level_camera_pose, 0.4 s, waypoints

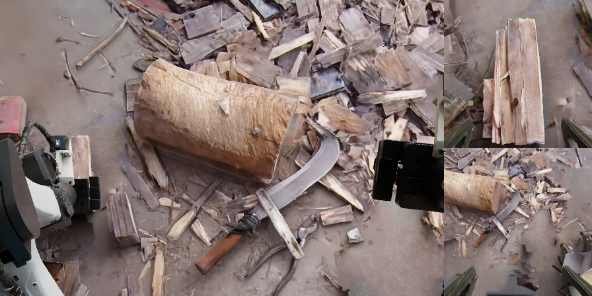R 230 503 199, 5 87 48, 99 1 -12, 93. L -313 912 323, -12 85 51, 99 9 8, 93. Camera 990, 0 91 41, 100 0 0
R558626300505587548599501488093 L422728331488585551599509508093

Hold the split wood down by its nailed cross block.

L420738329488586550599509508093
